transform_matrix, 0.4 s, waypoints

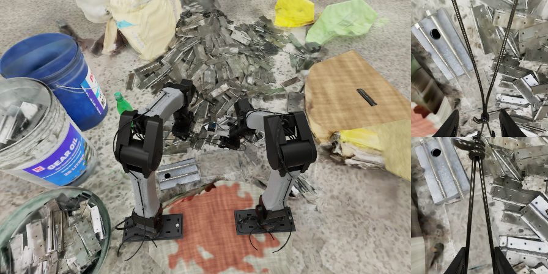R 325 -74 162, 10 50 -86, 98 -20 0, 33. L 344 78 219, -1 -2 -100, 97 -23 0, 50. Camera -119 21 959, 51 -3 -86, -6 -100 0
right matrix: 0.168 0.980 0.104 0.325 0.843 -0.197 0.500 -0.074 0.510 0.003 -0.860 0.162; gripper: 0.033
left matrix: 0.228 0.974 -0.009 0.344 0.973 -0.229 -0.024 0.078 -0.026 -0.004 -1.000 0.219; gripper: 0.050

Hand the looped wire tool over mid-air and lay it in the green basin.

right matrix: 0.162 0.983 0.089 0.320 0.828 -0.184 0.530 -0.069 0.537 -0.012 -0.843 0.172; gripper: 0.000
left matrix: 0.207 0.978 -0.012 0.345 0.978 -0.207 0.001 0.076 -0.001 -0.012 -1.000 0.200
